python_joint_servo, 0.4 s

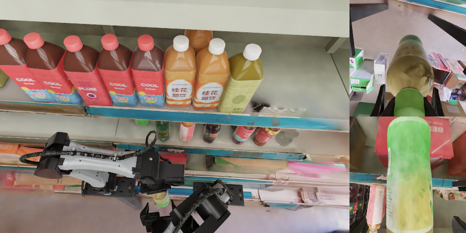R joints 132 115 67 -80 42 -44, -62 6 387, 80 10 -59, -17 98 -5, 91. L joints -89 74 56 -69 6 -102, -15 18 442, -10 -5 -99, 23 -97 2, 28. Camera -146 -45 1236, 49 2 -87, 6 -100 1
right.servo_j([2.303, 2.007, 1.164, -1.388, 0.725, -0.771])
right.gripper.move(0.091)
left.servo_j([-1.554, 1.297, 0.981, -1.207, 0.105, -1.787])
left.gripper.move(0.028)

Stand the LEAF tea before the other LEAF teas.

right.servo_j([2.232, 1.995, 1.072, -1.253, 0.801, -0.857])
left.servo_j([-1.549, 1.301, 0.983, -1.201, 0.106, -1.783])
left.gripper.move(0.000)
